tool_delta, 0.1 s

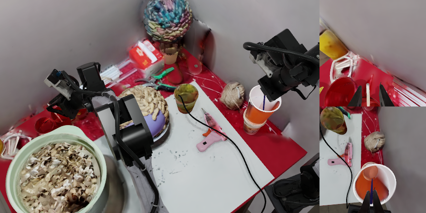R 294 906 622, -17 92 35, 83 -6 55, 3. L -336 1052 659, -90 43 9, 22 26 94, 23. Camera 1138, 0 85 53, 100 0 0

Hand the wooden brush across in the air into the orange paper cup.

R503502502499500500497 L501498500500500500490
